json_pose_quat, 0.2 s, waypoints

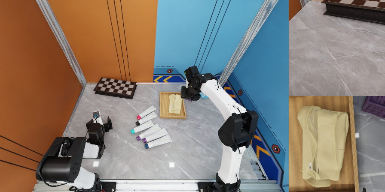R 471 -198 162, 37 1 -93, -13 -99 -6, 43. L 361 345 72, 92 23 -32, 22 -97 -8, 96. Camera -54 57 797, 64 1 -77, 0 -100 -1
{"right": {"position": [0.471, -0.198, 0.162], "rotation": [0.018, -0.979, 0.072, -0.189], "gripper": 0.043}, "left": {"position": [0.361, 0.345, 0.072], "rotation": [0.096, -0.810, -0.068, -0.574], "gripper": 0.096}}

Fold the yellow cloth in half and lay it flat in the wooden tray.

{"right": {"position": [0.473, -0.195, 0.166], "rotation": [0.016, -0.978, 0.070, -0.196]}}
